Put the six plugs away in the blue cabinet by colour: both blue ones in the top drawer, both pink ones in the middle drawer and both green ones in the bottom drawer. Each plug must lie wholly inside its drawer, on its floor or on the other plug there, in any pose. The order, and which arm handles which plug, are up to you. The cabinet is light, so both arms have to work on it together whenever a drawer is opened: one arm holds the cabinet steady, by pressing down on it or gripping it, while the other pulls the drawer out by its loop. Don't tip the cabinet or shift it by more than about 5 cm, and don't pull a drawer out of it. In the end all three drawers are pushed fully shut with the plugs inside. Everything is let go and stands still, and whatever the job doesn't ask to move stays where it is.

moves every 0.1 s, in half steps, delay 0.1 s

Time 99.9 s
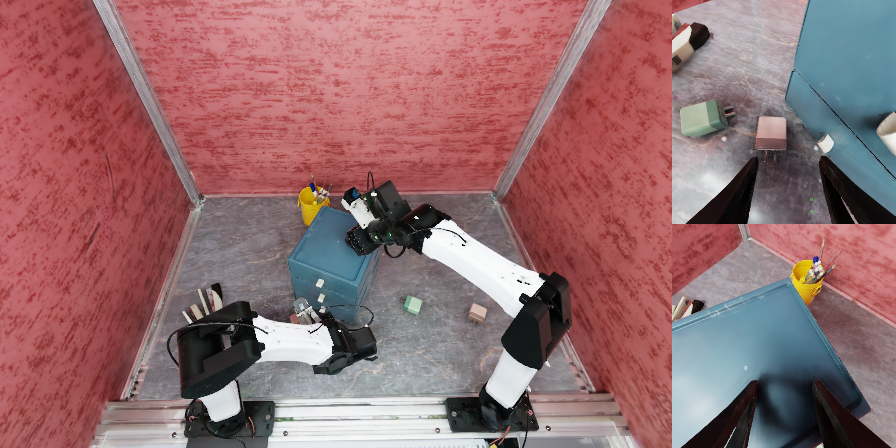C550 R514665376458576549576499565054 L483709337467564570585488551060

R514554485481502487500 L466496483490502522500
R514554485483502486500 L474494489492502517500
R514554485483502486500 L481494491496500514500
R514554485481502487500 L486494494498500509500
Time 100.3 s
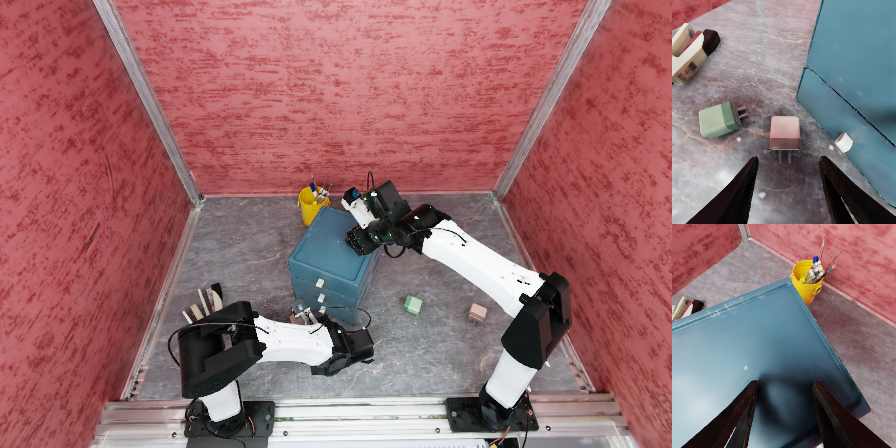C550 R514665376458576549576499565054 L480710335463565567586496551060

R514554485481502487500 L493494498
R514554485483502486500
R514554485483502486500
R514554485481502487500 L505498503
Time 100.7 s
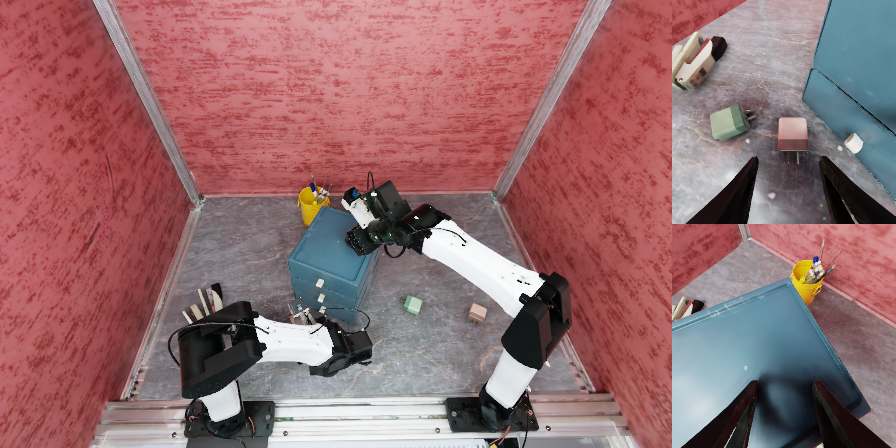C550 R514665376458576549576499565054 L478710334460564566586501551060

R514554485481502487500 L505498503
R514554485483502486500 L505498503
R514554485483502486500 L505498503
R514554485481502487500 L503498503
R514554485481502487500 L503498503
R514554485481502487500 L503498503
